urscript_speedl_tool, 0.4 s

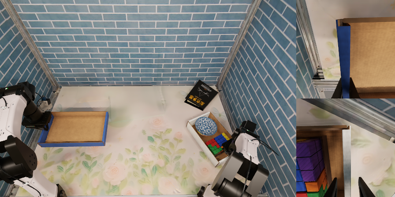R 410 833 325, 17 98 8, 43 0 -90, 33. L -472 706 405, -1 100 -1, 100 1 3, 9. Camera 895, 0 77 64, 100 0 0

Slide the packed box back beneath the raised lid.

speedl(in_tool([-0.001, 0.000, 0.000, -0.01, 0.00, 0.00]), a=5) # right
rq_move(248) # right
speedl(in_tool([0.000, 0.000, 0.000, 0.00, 0.00, 0.00]), a=5) # left
rq_move(255) # left
